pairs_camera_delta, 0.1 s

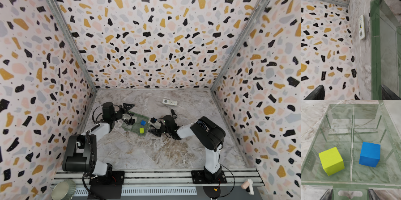R 0 214 920, -84 10 53, 32 -71 63, 42. L -119 68 852, 76 -27 59, -10 85 51, 68. Camera 868, 0 -65 -76

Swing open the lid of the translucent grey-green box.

R: position x=+0 y=+3 z=-1 rotation rx=+0.1 ry=-0.2 rz=-1.0 grip=-19 | L: position x=+12 y=-27 z=+26 rotation rx=-7.6 ry=-1.6 rz=+1.3 grip=-1
